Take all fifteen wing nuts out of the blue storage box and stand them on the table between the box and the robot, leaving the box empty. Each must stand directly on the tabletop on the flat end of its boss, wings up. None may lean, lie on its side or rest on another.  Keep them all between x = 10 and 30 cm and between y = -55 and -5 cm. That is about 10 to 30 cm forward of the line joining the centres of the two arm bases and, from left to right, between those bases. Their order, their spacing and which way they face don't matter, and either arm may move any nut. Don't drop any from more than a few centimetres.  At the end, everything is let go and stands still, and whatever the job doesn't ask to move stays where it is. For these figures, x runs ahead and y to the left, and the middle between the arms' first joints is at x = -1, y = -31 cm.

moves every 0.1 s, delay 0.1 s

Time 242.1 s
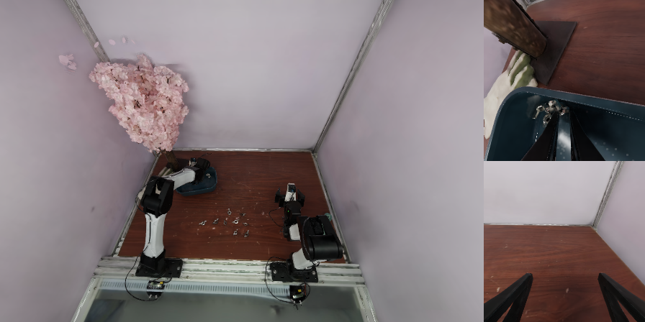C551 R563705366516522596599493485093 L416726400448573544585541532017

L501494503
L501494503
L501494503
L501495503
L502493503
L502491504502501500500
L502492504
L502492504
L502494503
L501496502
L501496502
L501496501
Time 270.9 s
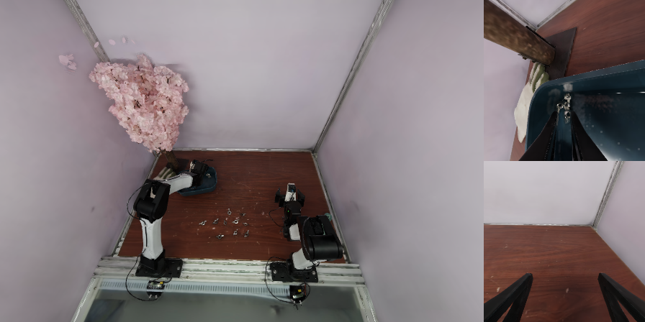C551 R563705366516522596599493485093 L412721396442564551578561513020

L504489503504500496500
L504489503504500496500
L504489503504500496500
L503490503504500497500
L503492502503500497500
L502497502
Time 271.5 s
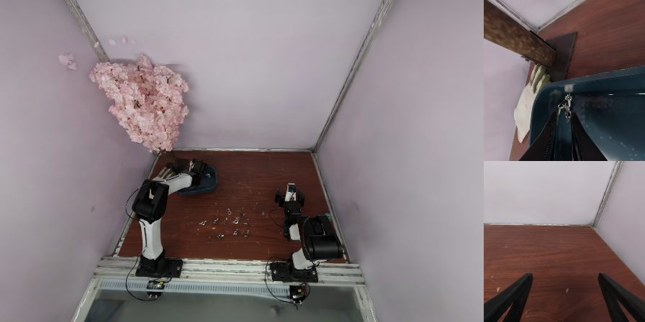C551 R563705366516522596599493485093 L413718396444564553580558514020

hold
hold
hold
hold
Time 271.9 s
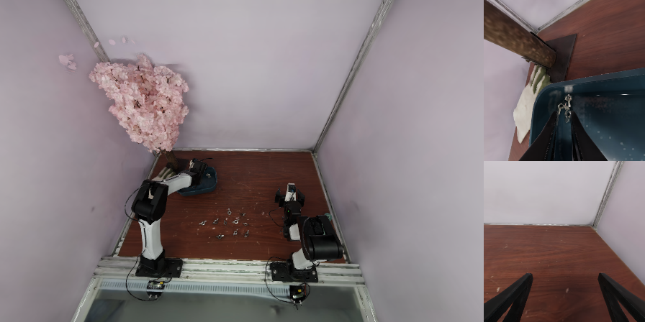C551 R563705366516522596599493485093 L413718397445564553581558514020

L498503503502499498494
L496506505503498497494
L495509507503497496500
L495513507502497496500
L496516506501497497500
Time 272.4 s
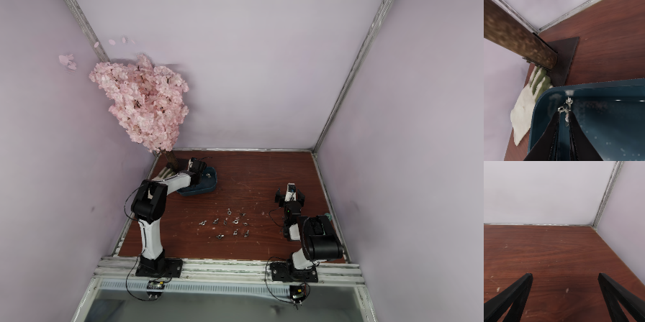C551 R563705366516522596599493485093 L412718398446564554582554518014

L496519506
L496521506
L496522507
L496521507
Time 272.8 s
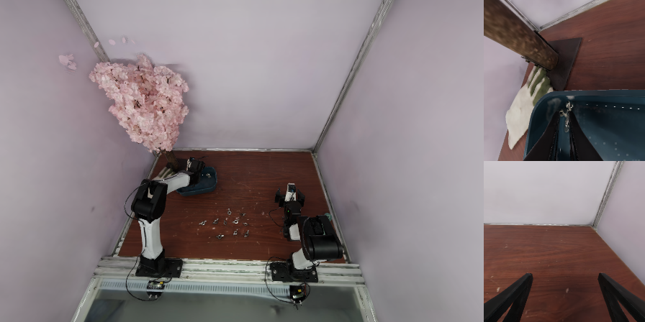C551 R563705366516522596599493485093 L410720400446564554583552521014

L497520507
L497519507
L497518507
L497517507
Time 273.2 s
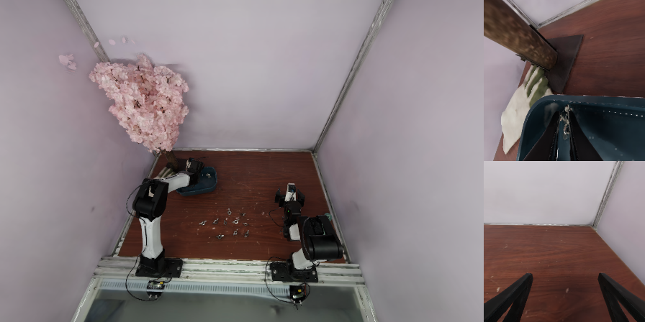C551 R563705366516522596599493485093 L409722401446565554583551522014

L498517506
L498516506
L499516506
L499515505
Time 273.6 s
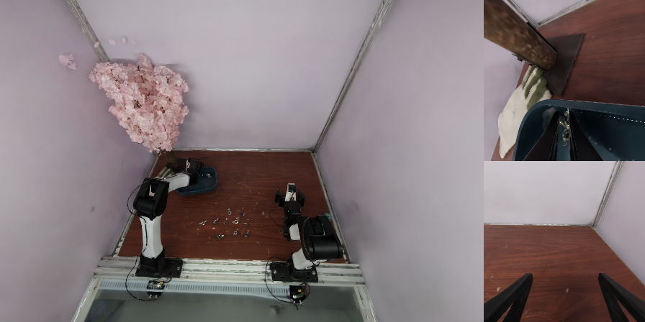C551 R563705366516522596599493485093 L408724402446565554583551522014

L500514504
L500513503
L500512503498501501500
L500512503497501501500
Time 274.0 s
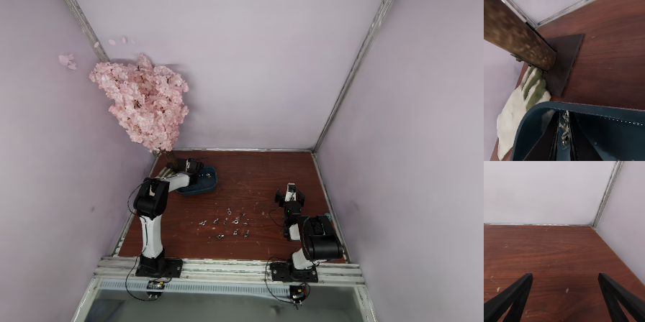C551 R563705366516522596599493485093 L408724402446564554583551522014

L500513502497501501500
L500513502497502501500
L500513502497502502500
L500513502497501502500
L500513501497501502500
L500513501497501502500
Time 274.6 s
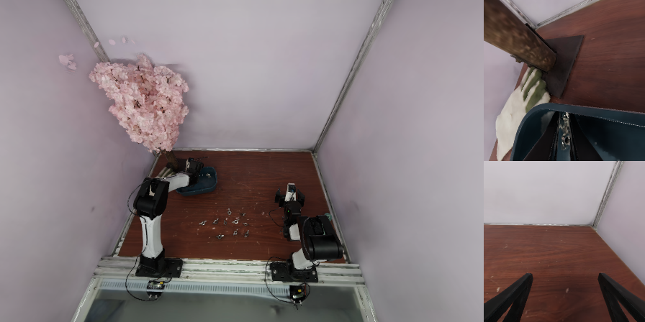C551 R563705366516522596599493485093 L408724403447564555584550522014

L500513501496501502500
L500513501496501502500
L500513501496501502500
L500513501496501502500
L500514500496501502500
L499512499497501502500
L499508498498501502500
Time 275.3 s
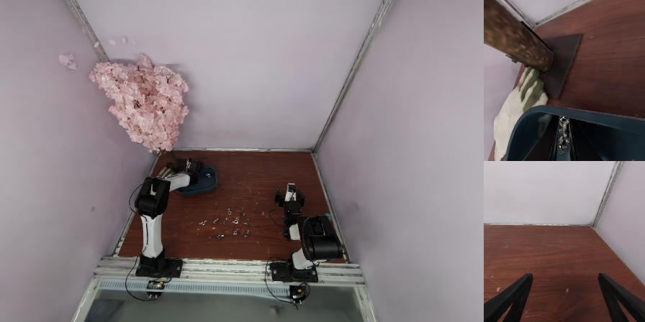C551 R563705366516522596599493485093 L408727403446565554583551521014

L499503499
L499503499
L499503499
L499503499
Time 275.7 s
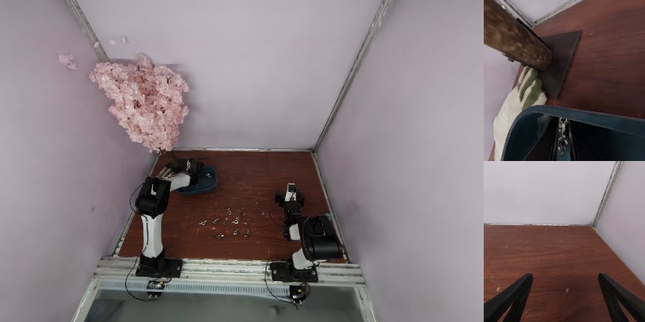C551 R563705366516522596599493485093 L408727403446565554583552521014

L499503499
L499503499
L499503499
L499503499499500501486
L499503499499500500486
L499503498
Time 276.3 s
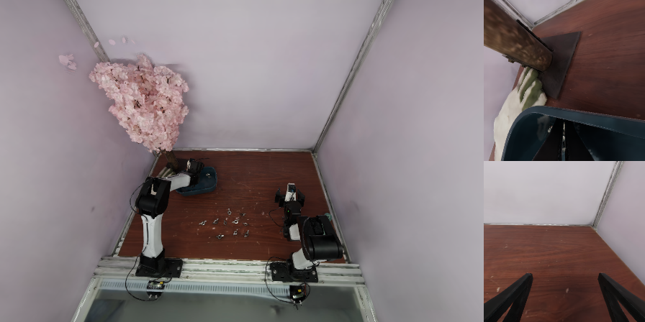C551 R563705366516522596599493485093 L408727403446565554583552520004

L499503498
L499503498
L499503498
L499503498
L499503498
L499503498
L500503498
L500503498
L500503498
L500503498
L500503498
L500503498
L500503498
L500503498
L500503498
L500502498
L500502498
L500502498
L500502498
L500502498
L500502498
L500502498
L500502498
L500502499
L500502499
L500502499
L500502499
L502497499
L503491500
L505484501
L507476502
L508467504
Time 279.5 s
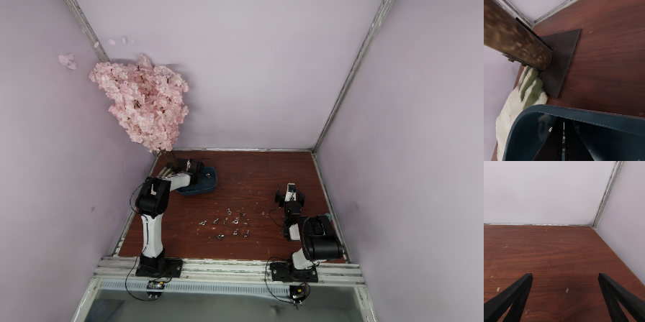C551 R563705366516522596599493485093 L408727402445566551582554518003

L509457508504500499498
L508446511507500499498
L508436512509500498498
L511429510510499496498
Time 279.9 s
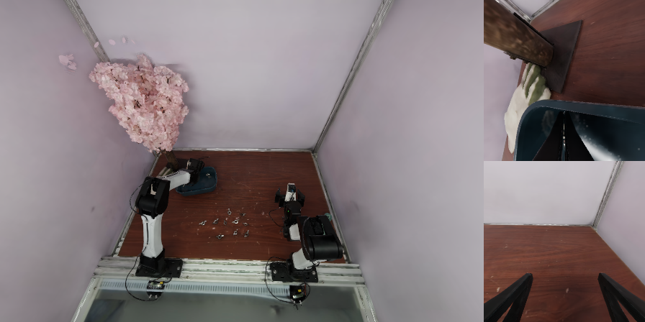C551 R563705366516522596599493485093 L407724401444569546581556515003

L513425507512499494498
L520431500512499490498
L526440491511499487498
L532448487510498484498
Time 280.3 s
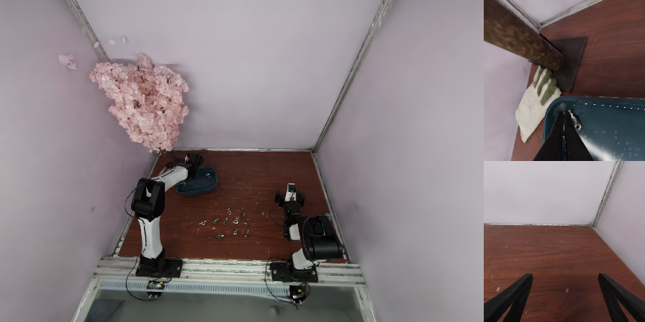C551 R563705366516522596599493485093 L410712399447571547584551517003

L534453485509497482498
L535455484509495480498
L534457483509494479498
L534458482509494479498
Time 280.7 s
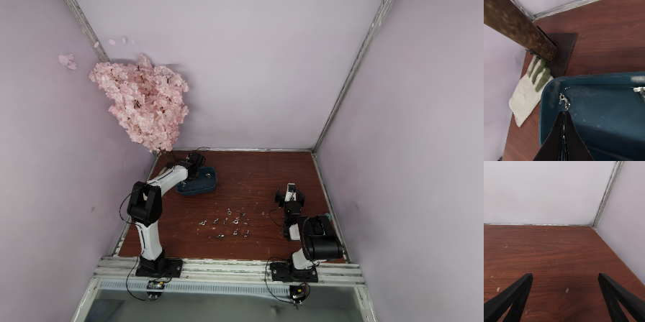C551 R563705366516522596599493485093 L418708392456579544590539519003

L535459481508493479498
L535462480507492480498
L536465479506492480498
L535469479505491480498
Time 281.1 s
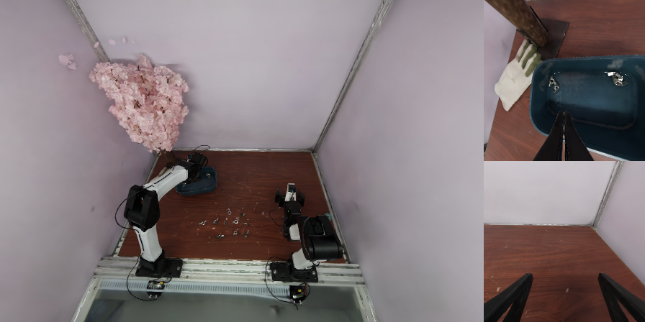C551 R563705366516522596599493485093 L426705384466586539593525525003

L535471479504490480498
L534473479504489481498
L535475479503489481498
L534478480503489482498
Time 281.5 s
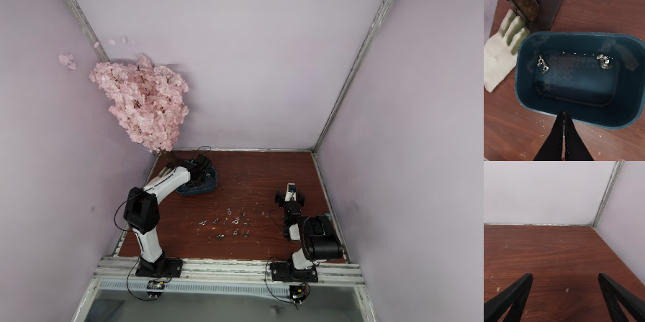C551 R563705366516522596599493485093 L434706375475592531593514533003

L534481480502489482498
L533485480502488483498
L532488479500488484498
L531493478499488486498
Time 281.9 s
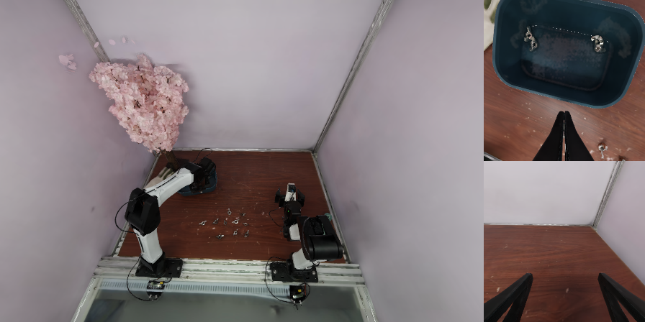C551 R563705366516522596599493485093 L442708368484596524590504543003

L530496478499488487498
L529500478498488488498
L528503479497488488498
L529504481497488489498
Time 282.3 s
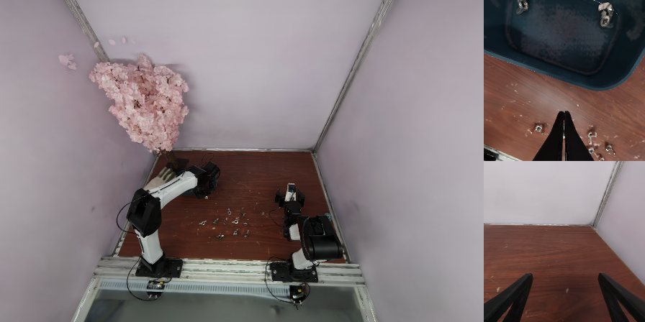C551 R563705366516522596599493485093 L449712360490598516585500552003

L529508482497488490498
L529511483496489491498
L529515483495489491498
L528514485496489492498
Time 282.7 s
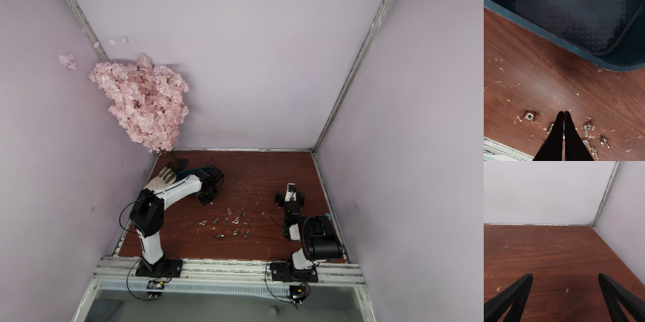C551 R563705366516522596599493485093 L455718353494600507579500561003

L529513486496489492498
L527512487497490493498
L525510489498491494498
L519505494499493495498
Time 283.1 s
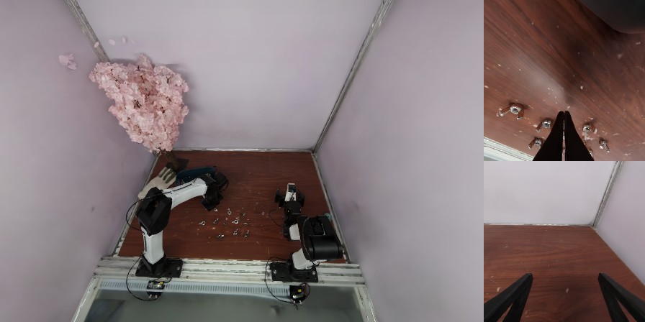C551 R563705366516522596599493485093 L460726347497600499573503568003

L517503497500494495498
L515502499501496496498
L514502498501497496498
L513502499502498497498
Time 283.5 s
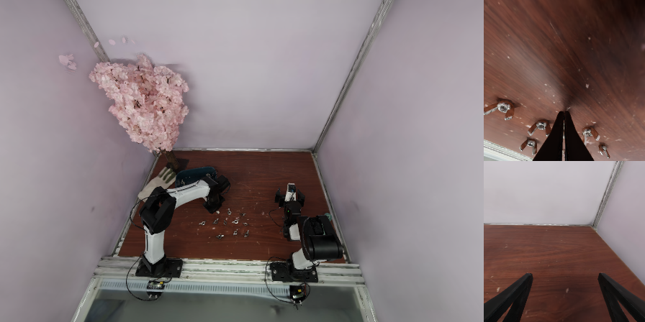C551 R563705366516522596599493485093 L462729345499600496569504572003

L512502500502499497498
L511501501502499497498
L511501501502499497498
L511504500502500497498
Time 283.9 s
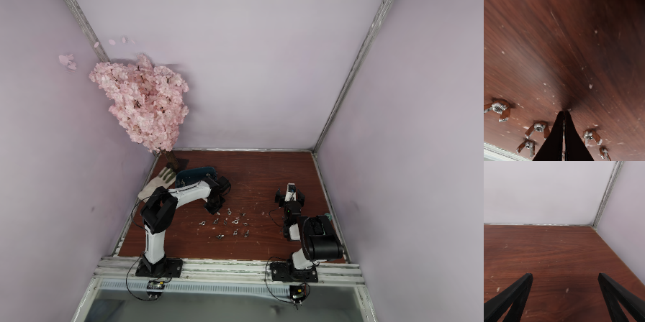C551 R563705366516522596599493485093 L463730345499600495568504573003

L511507500502500497498
L510507500502500497498
L510506500502500498498
L510506500502500498498
L510506500502500498498
L510506500502500498498
L511506500502500497498
L511506500502501497498
L511506500502501497498
L510506500502501498514
L510506500502501498513
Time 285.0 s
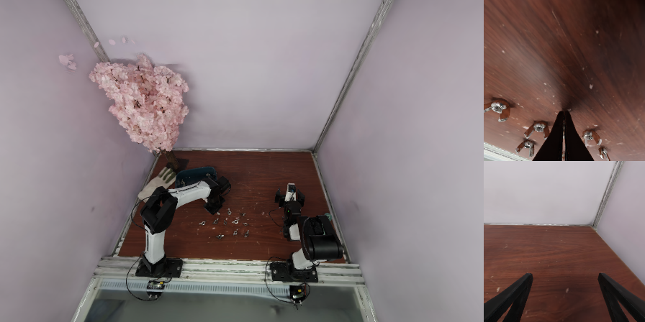C551 R563705366516522596599493485093 L463730345499600495568504574005

L510506500502501498510
L510497502503500497500
L510497502502501497500
L510497501502501497500
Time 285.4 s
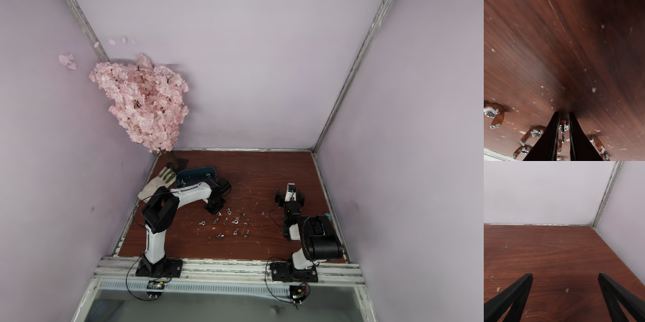C551 R563705366516522596599493485093 L463732345499600495568504574015

L510497501502501497500
L510497502503501497500
L510490502503501497500
L509483502503501497500
L507473504503504498500
L504463506504506498500
L497456512505513499500
L490453517507520500500
L484453520508525501500
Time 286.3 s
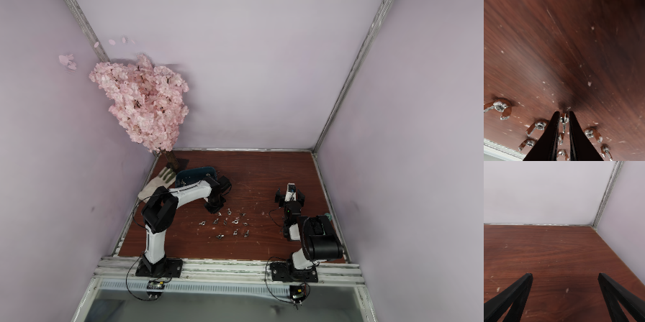C551 R563705366516522596599493485093 L463728345498600494574506567015

L478453524510528503500
L476455525510529504500
L476456525509531505500
L476457525509531505500
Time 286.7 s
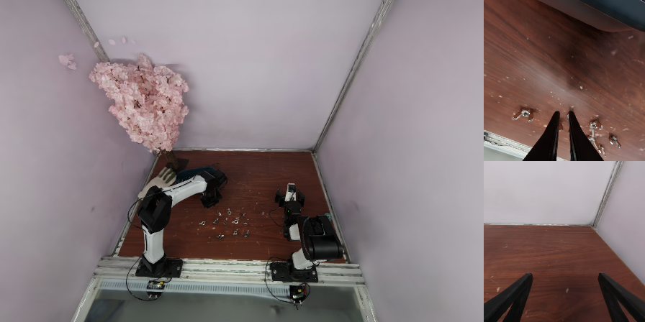C551 R563705366516522596599493485093 L456721351494600497587507548015

L476457525509531505500
L475458524508531506500
L475458524508531507500
L475458525507531507500
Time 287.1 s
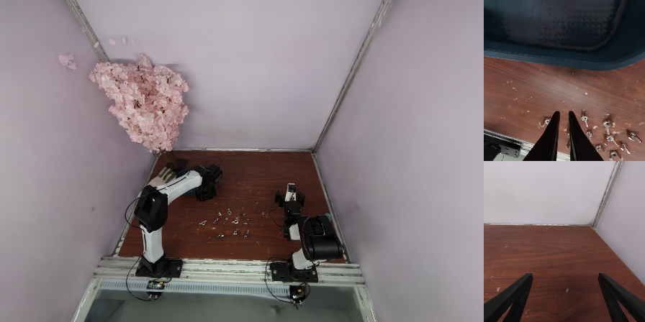C551 R563705366516522596599493485093 L448715357489599501597511523015

L475460525507531508500
L475461525506531508500
L475464524505531509500
L474466524504531509500
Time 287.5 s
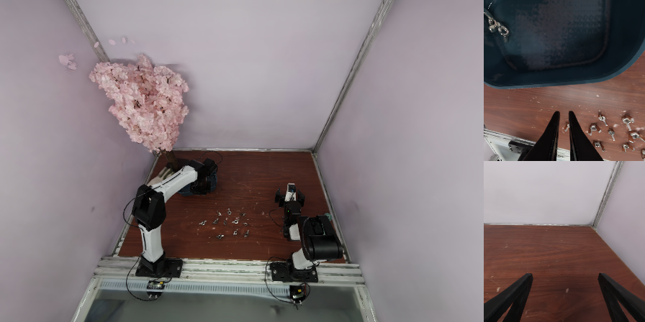C551 R563705366516522596599493485093 L441710364483598506598517496015

L474469524503531510500
L474472524502530511500
L475475525501530511500
L475479524500530512500
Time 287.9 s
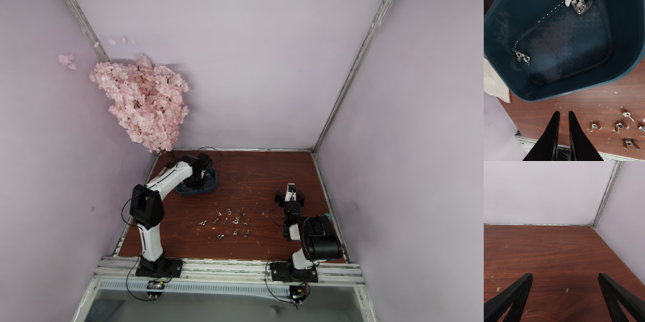C551 R563705366516522596599493485093 L434705370477597510592524470015

L475480524499529512500
L474481524499529513500
L475480526498528512500
L475482525497528513500
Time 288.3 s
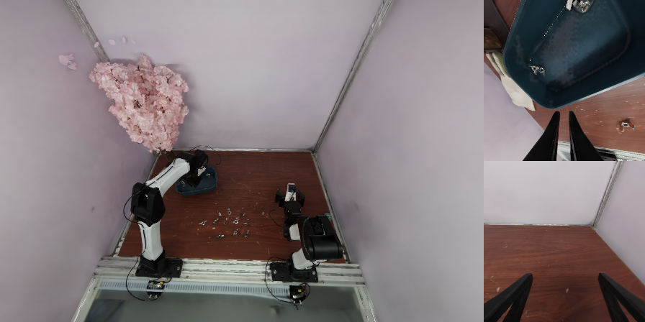C551 R563705366516522596599493485093 L426704375470595511578531446015

L475482526497528513500
L475484524496528513500
L475483524496528513500
L475484525495527513500
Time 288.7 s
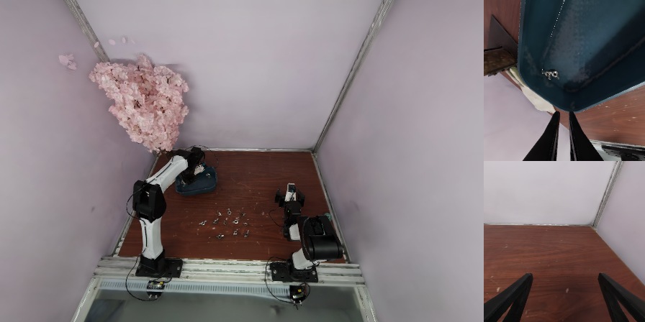C551 R563705366516522596599493485093 L419705381463592512559533426015

L475484526494526513500
L475486527494526513500
L475487525493526513500
L478492521494522511500
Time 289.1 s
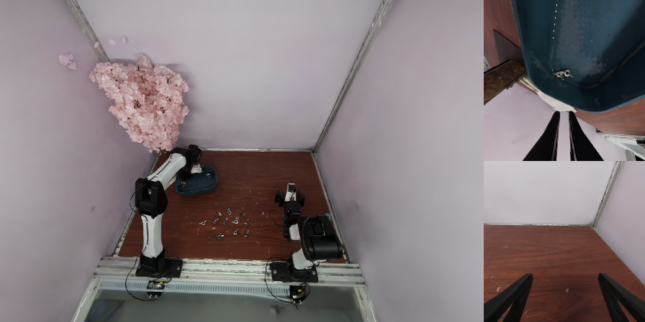C551 R563705366516522596599493485093 L411706386456589511536529411015

L484494520497517508500
L489496518500513506500
L492494517502510505500
L495494514504507503500
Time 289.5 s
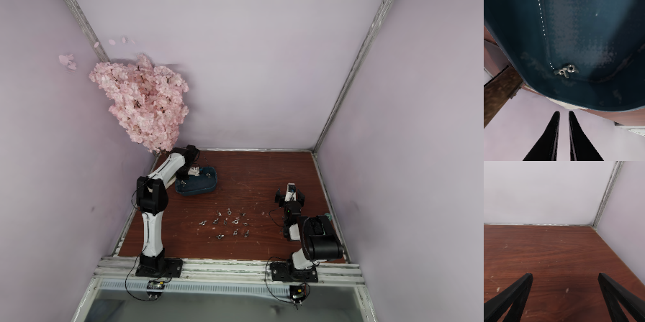C551 R563705366516522596599493485093 L407709389452587511521524405015

L496497512504504503500
L497499509504503502500
L497498509505502502500
L497498509505502501500
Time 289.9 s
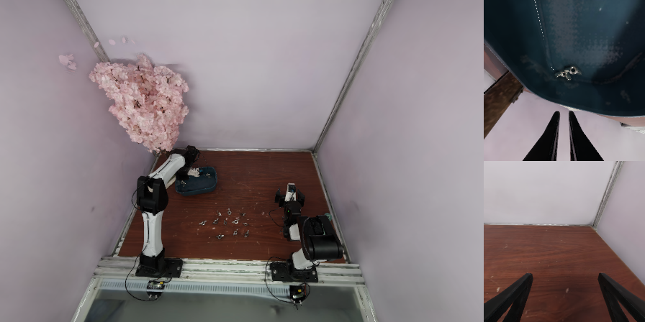C551 R563705366516522596599493485093 L406712389451586511518523404015

L498495510506501501500
L498492511506501501500
L499490510506501501500
L499489509505501501500
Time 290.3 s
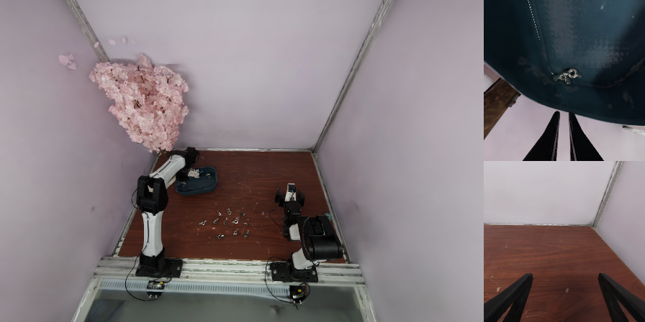C551 R563705366516522596599493485093 L406713390451586512518523404015

L499489508505501501500
L499489507505501501500
L499489508505500501500
L499488507505500501500
L499487508505500501500
